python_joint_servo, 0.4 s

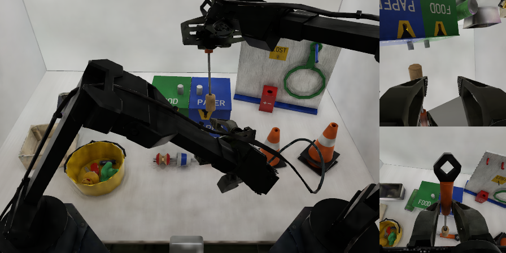R joints 43 -8 16 -40 43 55, 394 -46 349, 76 13 -63, 16 -99 -1, 20. L joints -82 34 10 68 98 49, 253 -37 204, 86 49 -17, -47 87 13, 43. Camera -257 -6 697, 72 1 -70, 1 -100 0
right.servo_j([0.744, -0.137, 0.287, -0.703, 0.755, 0.956])
right.gripper.move(0.020)
left.servo_j([-1.422, 0.596, 0.167, 1.192, 1.705, 0.849])
left.gripper.move(0.043)

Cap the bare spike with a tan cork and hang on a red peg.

right.servo_j([0.740, -0.163, 0.314, -0.764, 0.757, 1.013])
right.gripper.move(0.000)
left.servo_j([-1.459, 0.558, 0.264, 1.164, 1.714, 0.802])
left.gripper.move(0.044)
